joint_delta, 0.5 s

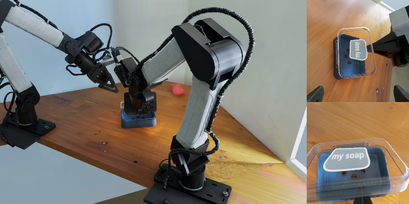R joints 67 77 35 -13 24 30, 183 -50 65, 57 32 -75, 49 -87 1, 0. L joints -24 76 37 -17 52 4, 203 74 114, -1 -86 -52, -69 -36 62, 94. Camera -513 -475 571, 76 41 -50, 47 -88 -1

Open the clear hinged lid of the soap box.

R458577643445476463500 L467339406610425612495
